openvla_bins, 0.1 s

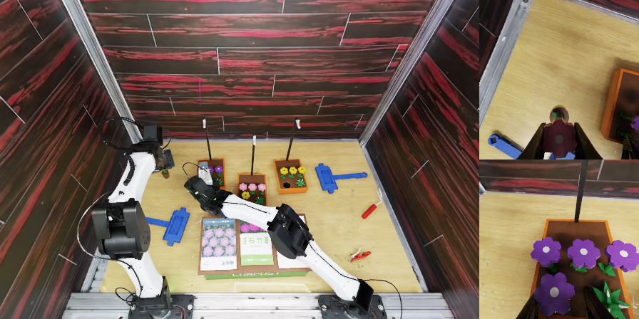R -141 88 997, -18 -35 92, 98 -13 14, 44. L -302 21 932, -17 18 97, 94 -27 21, 30. Camera 914, 0 -63 -78

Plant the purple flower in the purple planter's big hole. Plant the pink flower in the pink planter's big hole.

128 128 128 127 129 128 119 128 128 128 128 128 128 43
